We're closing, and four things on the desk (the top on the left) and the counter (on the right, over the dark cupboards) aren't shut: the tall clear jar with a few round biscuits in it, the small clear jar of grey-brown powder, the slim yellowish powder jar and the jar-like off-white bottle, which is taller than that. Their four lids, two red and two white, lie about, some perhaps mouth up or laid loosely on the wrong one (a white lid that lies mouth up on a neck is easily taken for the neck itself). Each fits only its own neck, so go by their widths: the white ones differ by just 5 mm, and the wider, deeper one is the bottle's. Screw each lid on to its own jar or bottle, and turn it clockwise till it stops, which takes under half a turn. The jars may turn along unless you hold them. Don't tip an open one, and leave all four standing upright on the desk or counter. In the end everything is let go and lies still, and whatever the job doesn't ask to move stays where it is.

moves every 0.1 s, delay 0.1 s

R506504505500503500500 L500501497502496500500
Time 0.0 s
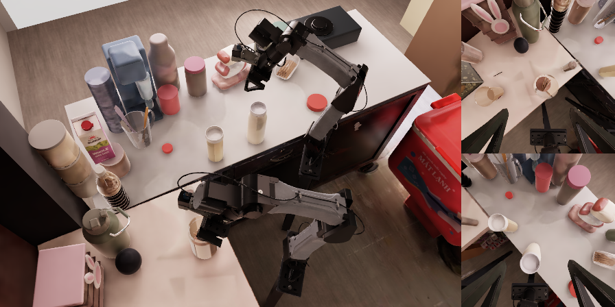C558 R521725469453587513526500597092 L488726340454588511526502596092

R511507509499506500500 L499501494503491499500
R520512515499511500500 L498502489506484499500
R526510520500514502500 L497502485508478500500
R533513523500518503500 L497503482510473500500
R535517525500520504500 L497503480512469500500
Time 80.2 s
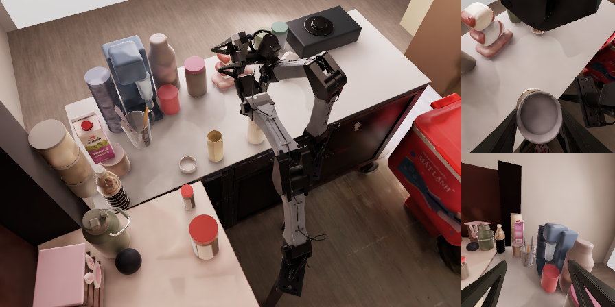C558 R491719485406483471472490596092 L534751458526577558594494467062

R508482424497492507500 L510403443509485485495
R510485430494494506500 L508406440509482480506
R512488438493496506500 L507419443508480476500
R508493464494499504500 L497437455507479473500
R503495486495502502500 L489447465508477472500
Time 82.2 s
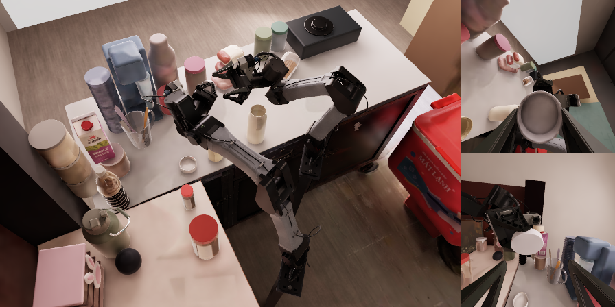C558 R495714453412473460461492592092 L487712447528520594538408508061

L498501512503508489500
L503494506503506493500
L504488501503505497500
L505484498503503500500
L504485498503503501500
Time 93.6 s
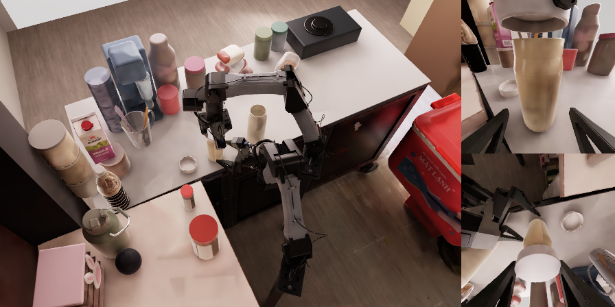C558 R492762436498600499403497475061 L496788437407504536536501593091

R499509504 L487500505499502503483
R498509504 L492499502499501502491
R500511504 L494499501
R500511503502501499490 L495499500499501501484
R500510502 L495498499500501501485
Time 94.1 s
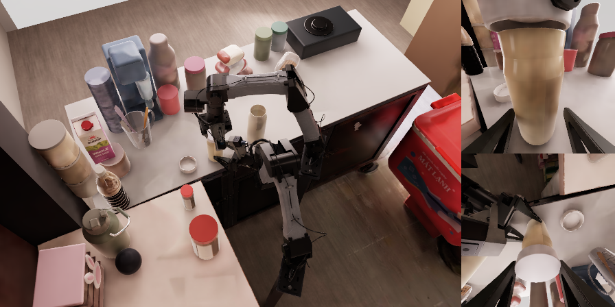C558 R492763437495600501403495476061 L493789439407503537537502593070

R501515500498509495490 L496499500500501501493
R501521499496517492490 L498499502
R500521499496531492490 L498499502
R498520498496542493490 L498499502
R498517498496543494490 L498499502
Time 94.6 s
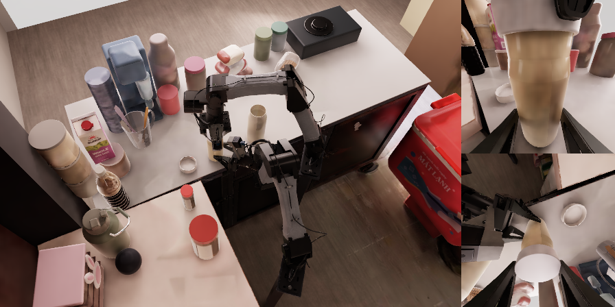C558 R491765437496600502400496493061 L492789439407502536536502593062

R499513497496539495490
R499513497496527495490
R499513496496516495490
R499513496497509495490
R499513496497505495490
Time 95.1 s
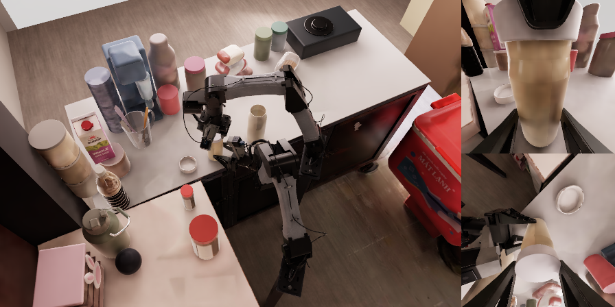C558 R491765438497600502404496528061 L492789439407502537538502593062

R499513496497503495490
R499513496497502495490
R499513496497501496490
R500512495497501496490
R501512496497501496490
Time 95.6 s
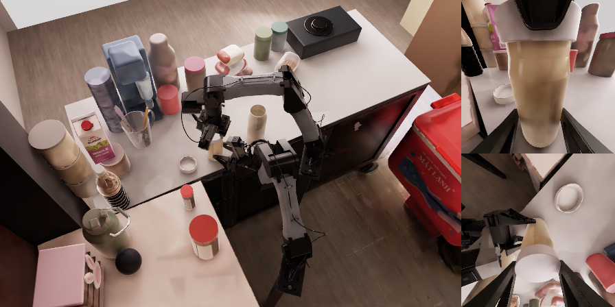C558 R491765438498600502405497531061 L492789439407502538538502593062

R501512496497501496490
R501512496497501497490
R501512496497501497490
R501512496497500497490
R501512496497500497490
R502512496497500496490
R502512496497500496490
R501512496497500497490
R501512496497512497490
R501512496497524497490
R501512496497544497490
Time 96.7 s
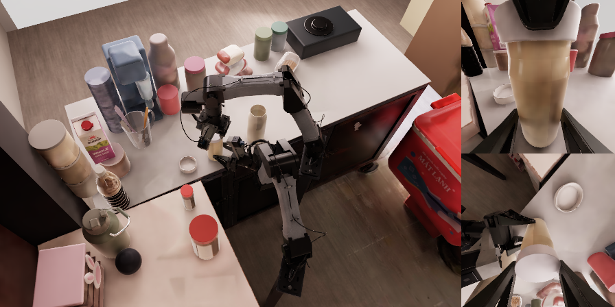C558 R490765438498600502407497536061 L492789439407502538538502593062

R501512496496559497490
R500512496496570497490
R500509496497574498490
R500506496497573499490
R500506497498573499490
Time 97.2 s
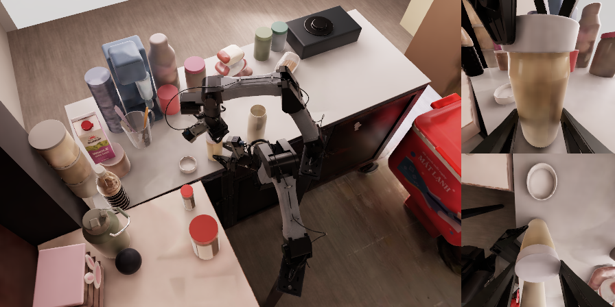C558 R490767438499600501455498589061 L491789439407502537537502593062

R500506497498568499490
R500506498498564499490
R501506497498540499490
R501506497498518498490
R502507497498502498490
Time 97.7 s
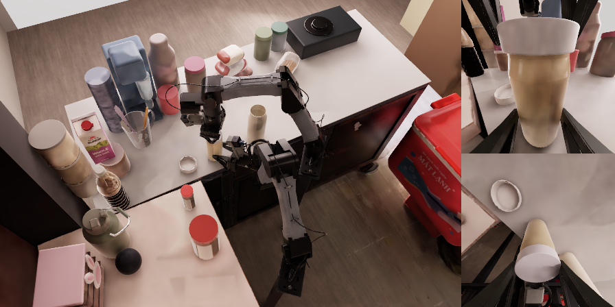C558 R490767438499600502524498597061 L491789439407502537537503593062

R500506497498493499490
R501506497498504499490
R501507497498516498490
R502506497498533498490
R501506497498548499490
R501507498498558499490
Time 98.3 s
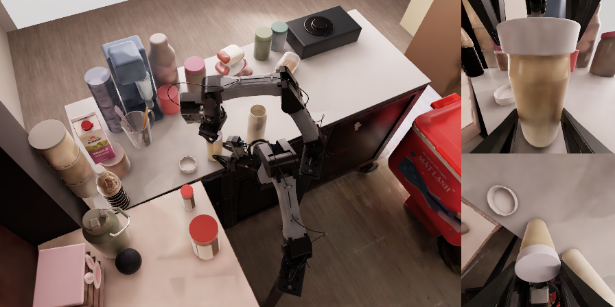C558 R490767439499600502540498592061 L491789439407502537537503593062

R501507498498563499490
R501507498498565499490
R500507498498566499490
R501507498498565499490
R500507498498565500490 L500501497
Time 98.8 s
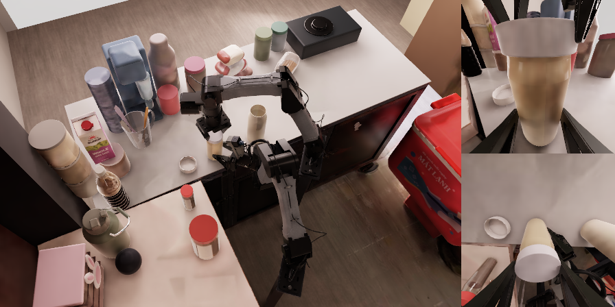C558 R490767439501600503590498543061 L491789440408502539539501592062

R500507498498558500490 L499501496
R501507498498551499490 L498501495498497500500
R501507498498536499490 L498501495498497500500
R501507498499523499490 L499500495498497500500
R501507499499514499490 L499500496
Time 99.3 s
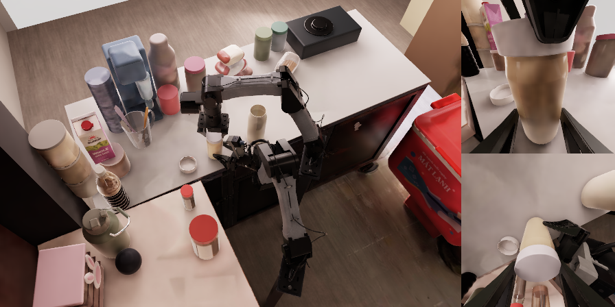C558 R491767439501600502599499489061 L492789440408502540540501592062

R501507499499510499490 L499500496
R501507499499507499490 L499500497
R501507499500506499490 L498500497
R501507499500506499490 L498500497
R501507499500505499490 L498500497
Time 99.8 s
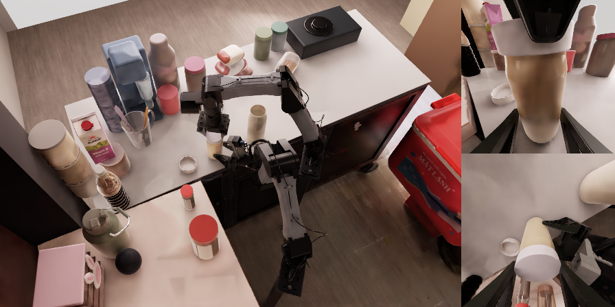C558 R491767439501600502599499483061 L492789440408502539539501592061

R501507499500505499490 L498500497
R501507499500505499490 L498500498
R501507499500505499490 L498500498
R501507499500505499490 L499500498
R501507499500504499490 L499500498
R501507499500504499490 L499500498
R501507499500504499490 L499500498
R501507499500504499490 L499500498
R501507500500504499490
R501507500500504499490
R501507500500504499490
R501507500500504499490
R501504500500504499506 L499500499500500500531
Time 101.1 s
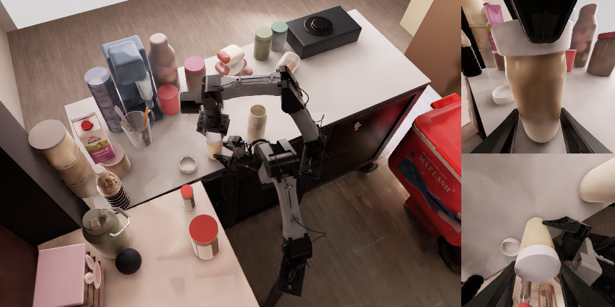C558 R491767439501600501598499482061 L492789440408502538538502592061

R500500500500503499500 L499500499500500500531
R500501500500502499514 L502498503502502499515
R499500501501501500514 L508497509503505499500
R498499504503500500509 L512495508504506499500
R498494507505499502500 L515493506504505498500
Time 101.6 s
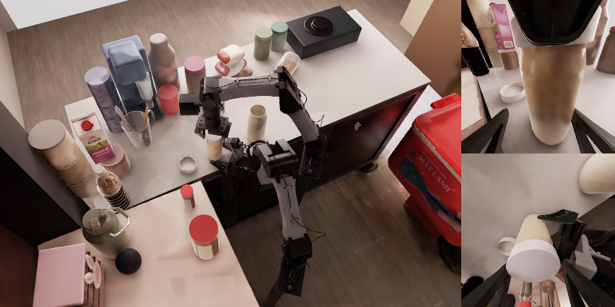C558 R491769436504600496597495478074 L490790436406503533534506594091

R497488509506499503500 L522492503503505497500
R496483509506499504500 L528491502503504496500
R495475509506499504500 L535489499504504495500
R494471509506499505500 L538488497505504495500
R494456511504497512517 L532484497507504495500
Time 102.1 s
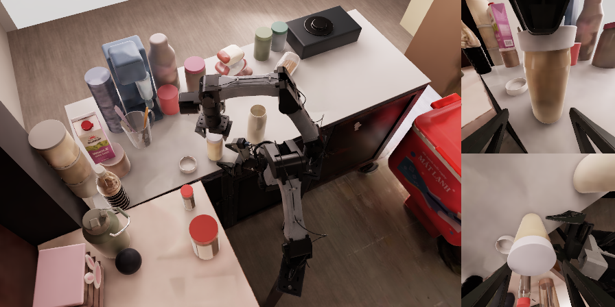C558 R492765436506600495597493478075 L498789433407508535535509593092

R494443514503495519517 L523481498508504496500
R497436516501491524508 L515471498510504495500
R500427517499488530500 L513464499510506495500
R502430520499485533500 L507452503513508494500
R504441519500482532500 L501446507513510494500
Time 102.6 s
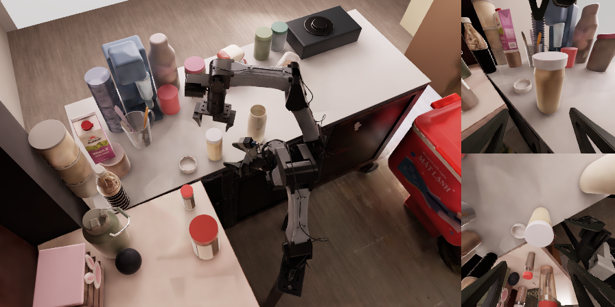C558 R490748438485598491598513484091 L504778429407512535536505593092

R509457517502478529500 L489445509511512494500
R509467515504475529500 L477445508509512494500
R511472514508473531500 L464451509504512494500
R513472512511471533500 L458450514502513495500
R515475509515470535500 L452458515497514495500
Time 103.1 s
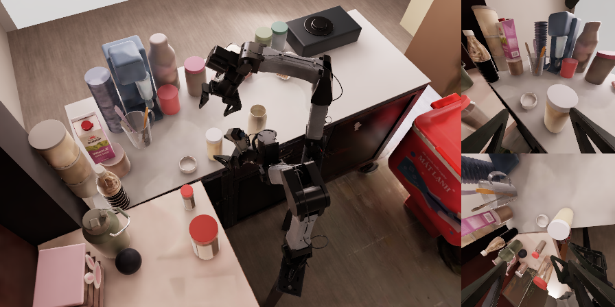C558 R490735444450585481585552506091 L493760425410519539540501592092

R515478507518470537500 L448465514491515495500
R517484504523470538500 L445476513486517494500
R518487503526470538500 L444482513485519494500
R519490500530472539500 L444498515483523492500
R519492498533473540500 L445518517479526489500
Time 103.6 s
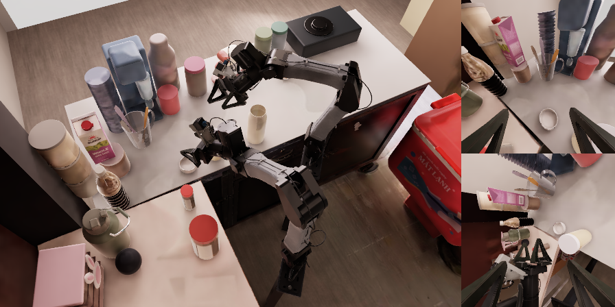C558 R493731446422556472543580542091 L467750420415537539546515587092

R521494495537475540500 L456538518481530486500
R521496495539477539500 L466545519485533485500
R522498494540480538500 L487551521492532484500
R522499494540483538500 L502554523497530483500
R523500493540486536500 L522552525502526482500
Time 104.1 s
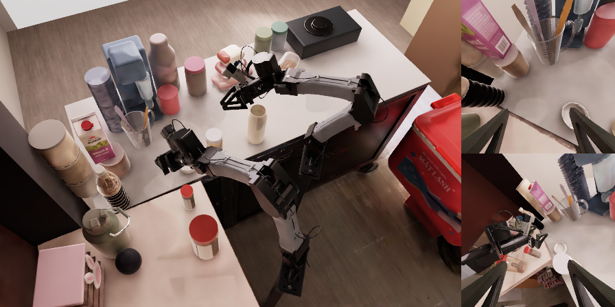C558 R499731445410525463485561578091 L450768417438565544571523567092

R523501493539489534500 L533549526506521483500
R521501494536492531500 L539541523507515485500
R520502496533494529500 L543542519506510484500
R517502497528497524500 L539535516505507486500
R514501498524499520500 L535526518506506488500
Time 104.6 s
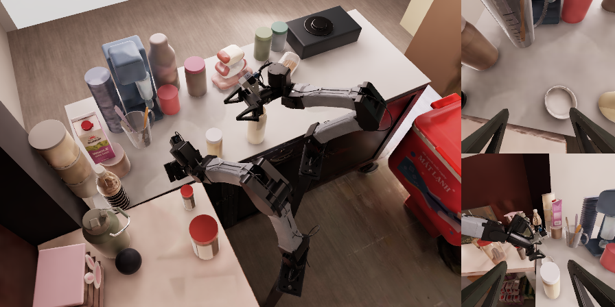C558 R506732441411504454455512588091 L459784419457573553584510554092

R510498500517501514500 L526516517506505491500
R506496503511503509500 L518508516505504493500
R504495505507504506500 L512503515505504495500
R503494505506504506500 L511502515505504495500
R502494506505504505500 L511502515505504496500
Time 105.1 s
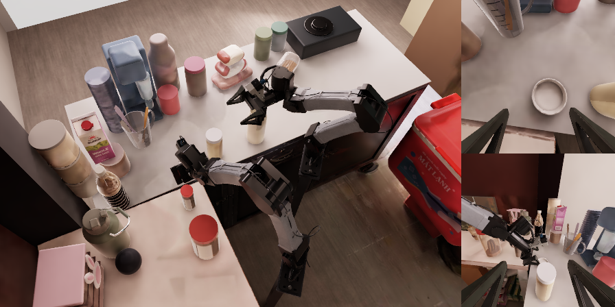C558 R508734439413501451451496587091 L464788419462575554585505553092

R502495506504505505500 L511502515505504496500
R502496505503504504500 L509503512503503496500
R501498504502503502500 L507505507502502497500
R499499504501503501500 L502505503
R498500503 L500505501
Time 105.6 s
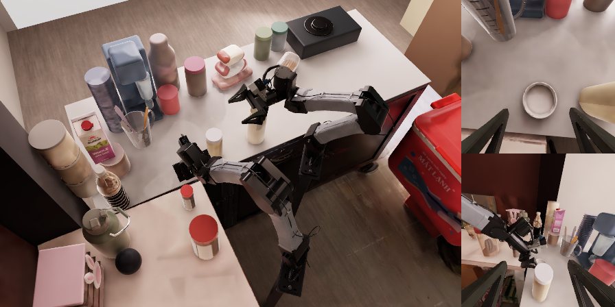C558 R509732440412499452452490587091 L467787423466573559587500550092

R499500502 L500506500
L500504500
hold
hold
hold
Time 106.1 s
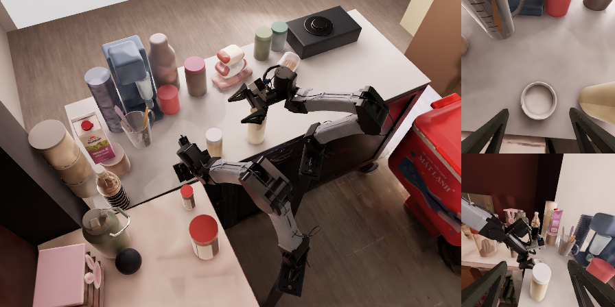C558 R509732441411499454454489588091 L467789423467574559587499550092

L499502503
L498503506
L496508508
L493509510
L490509509
L489507509
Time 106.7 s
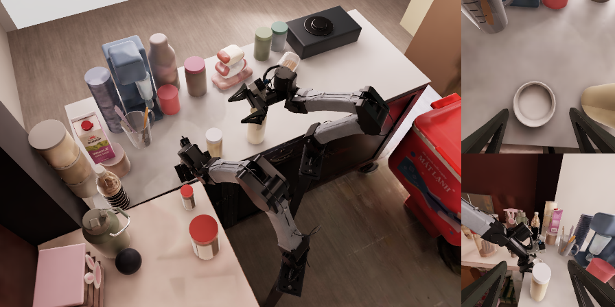C558 R509732441411499454455489588091 L468794425469575558587498549092

L490505506
L491505503
L491501503
L492501502
L493500501500499501495
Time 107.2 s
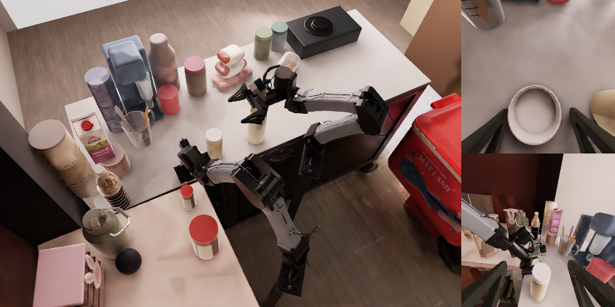C558 R509732441411499454455489588091 L467798427468574559587498549092

L493500501499499501495
L494500500499499501492
L494499500499499501494
L495500500499499501492
L495499500499499501492
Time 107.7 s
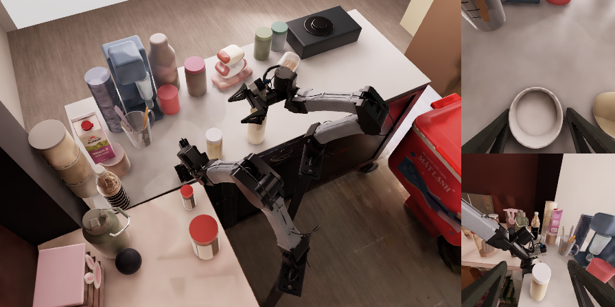C558 R509732441411499454455489588091 L466798427468574559587499549081

L496499499499499500492
L497499499500499500492
L498496499500499500492
L498494499500499500492
L498486500500500500492
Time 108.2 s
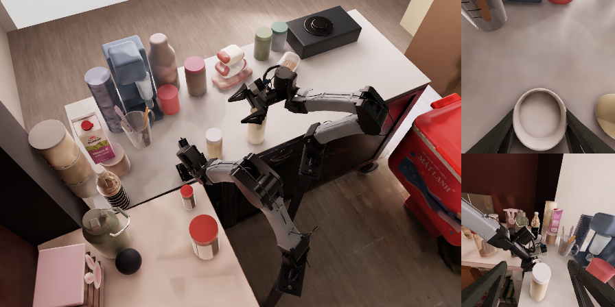C558 R509732441411499454455489588092 L465798427467574558587499550067

L498478500501500501492
L477457495505493501495
L455436491510487501495
L451419495520483499506
L457414496528481495500
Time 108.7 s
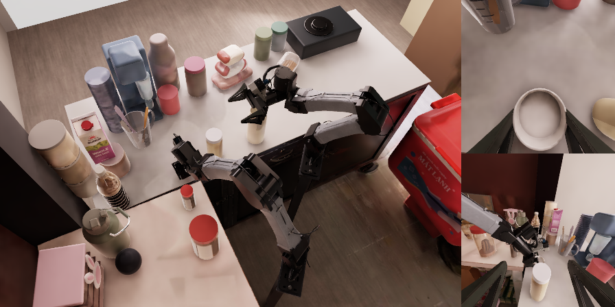C558 R509732441411499454455489588092 L459791426467575557583496555066

L485422503535485486500
L503421511541488481500
L520419516545493475500
L535425515546498468500
L549437513544505462500
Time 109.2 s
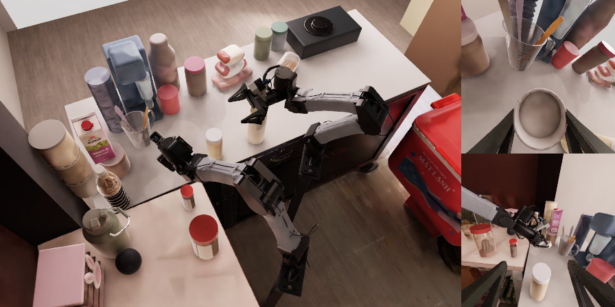C558 R509732441411499454455489588092 L452767430464551578567457560066

L558446512541510458500
L567451510535517457500
L572451509531522457500
L576452507525526461500
L580457506520529463500
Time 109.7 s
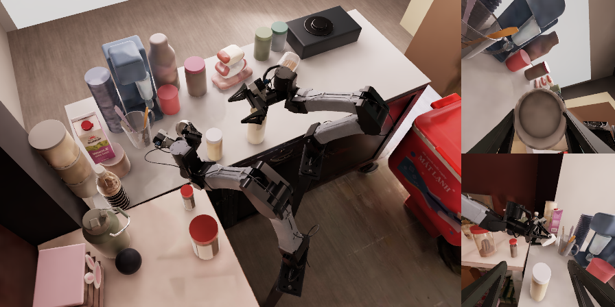C558 R509732441411499454455489588092 L469749436489516598542411519066

L578463503513530468500
L573468499508529472500
L562473496504525478500
L554476495502522483500
L538481494500515489500
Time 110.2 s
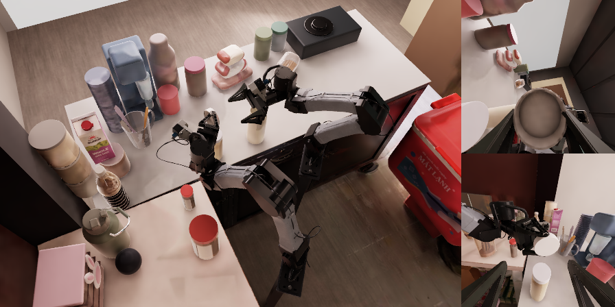C558 R509732441411499454455489588092 L492738440523495597513401491066

L525486493499509493500
L516488492500505497500
L513488492
L512487493502502502500
L511488493
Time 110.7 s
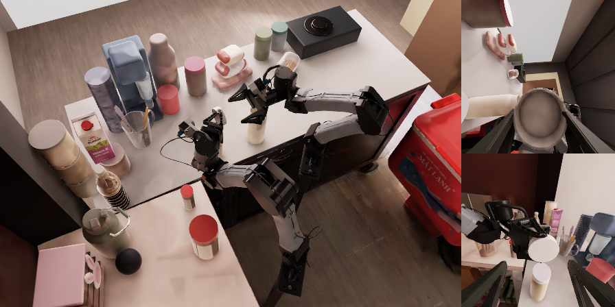C558 R509732441411499454455489588092 L497737440531493595502400492066

L509488495502501503500
L506492497
L503497499
hold
hold
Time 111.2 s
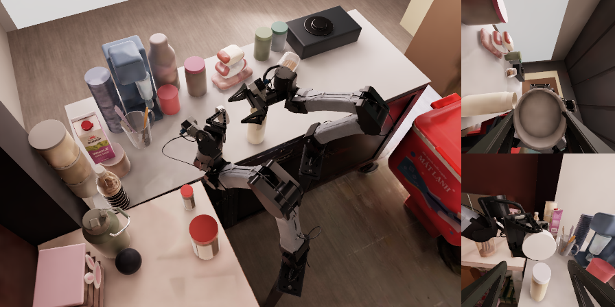C558 R509732441411499454455490588092 L500734438533492594504401490066

hold
hold
R498501500
R495503501
R490504499
R485506497
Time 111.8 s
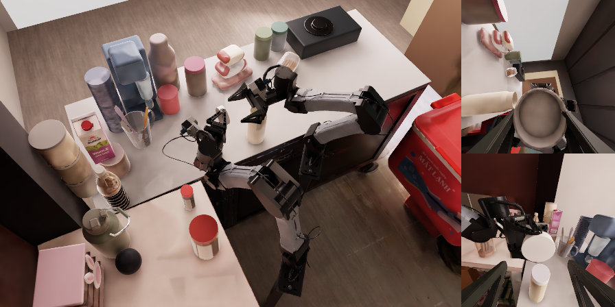C558 R509732441411498454454488588092 L500734438533492594504401490066

R480504493
R477501493
R477497495
R478492498501503501500
R482488501501504503500
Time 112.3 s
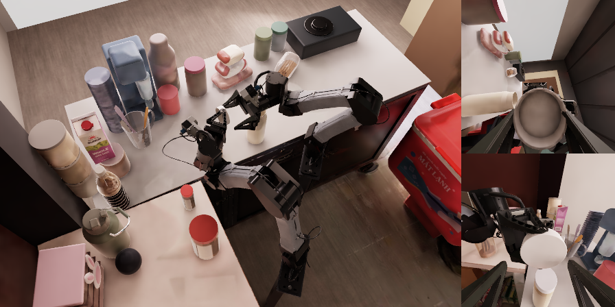C558 R502737436412501452452492587092 L500734438533492594505401490066

R486487502502503503500
R490488502501503502495
R492488503501502502495
R493490503501502502492
R494491502501501502492
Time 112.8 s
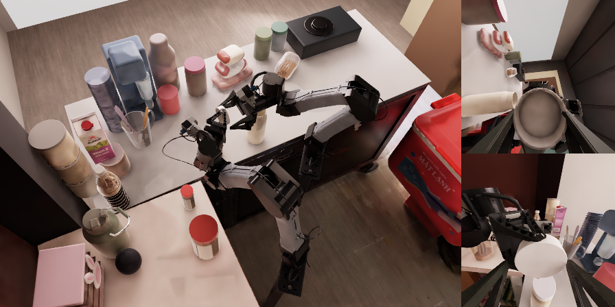C558 R500736436412501453453491588086 L500734438533492594505401490066

R494491502501501502492
R495492502501501502492
R497495501501501501492
R498498500500500500492
R499500500500500500492
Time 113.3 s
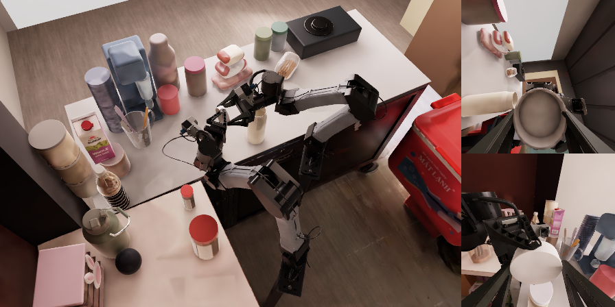C558 R498733436411500454454490588070 L500734438533492594505401490066

R500500501500500500492
R500500501500500500492
R500500501500500500495
R500500500500500500495 L500501500500501499518
R500500500500500500506 L500500500500501500518
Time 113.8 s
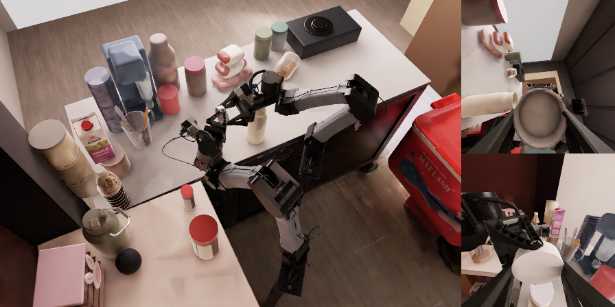C558 R498733436411500454454490588066 L500734438532492594505401490069

L499501500500501499510
hold
R502499501 L497501499
R505499502 L494502497
R510499504 L490502493
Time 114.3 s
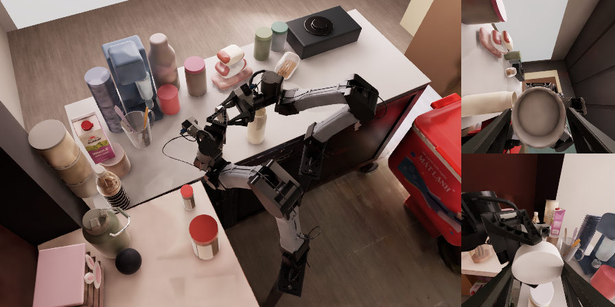C558 R498734436411500454454490588066 L500733438533492594505401490083

R515499506 L485503489
R519496511504502501500 L486506485501498504509
R520496513507504499500 L488509482502496508509
R519490516513507499500 L499515484504495514505
R517480518518509501500 L510517485507495520500
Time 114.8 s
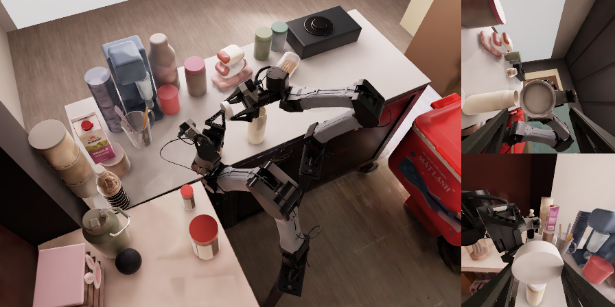C558 R503734442409505460460491591066 L499734434534492594509401488091

R516470521525510502500 L519515488510494528500
R515469523529512500500 L525514491512494533500
R516470525534512497500 L529517496513493536500
R517471527538512494500 L533521501513493538500
R520473528542509490500 L531527504513493539500
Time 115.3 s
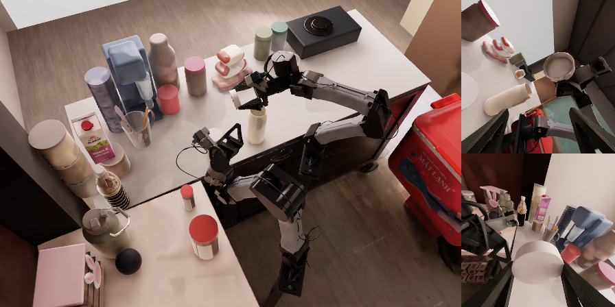C558 R510725449406525475469473591066 L510743430533492594541411478091

R521476529545507487500 L529530506512492540500
R522482530546502482500 L524536510510491540500
R523490530545499477500 L521542513509491539500
R522499530543493472500 L513548517507490538500
R523505529541488469500 L507557520503490535500
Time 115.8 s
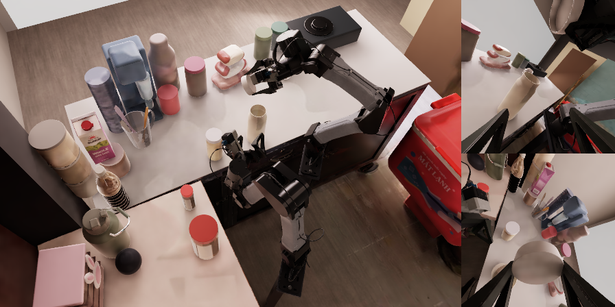C558 R521717456418557499460443572066 L526756432534495594577444469091

R521514526536482465500 L501558521501490533500
R520522523531478462500 L498555522501491533500
R516536519522474460500 L494551522500491531500
R513547517515472458500 L490546523501492529500
R508565511504472457500 L487536522502493526500
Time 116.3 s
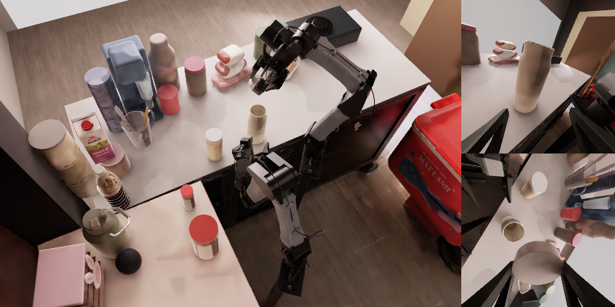C558 R530727464458591507418459540066 L531777440529507596594476474091

R503579507496473455500 L486532520501494522500
R503560503495481469500 L488520514501495515500
R507536499496488482500 L490512509501496509500
R508510497499493494500 L493508505500497504500
R507504495499496497500 L494508504499497502500
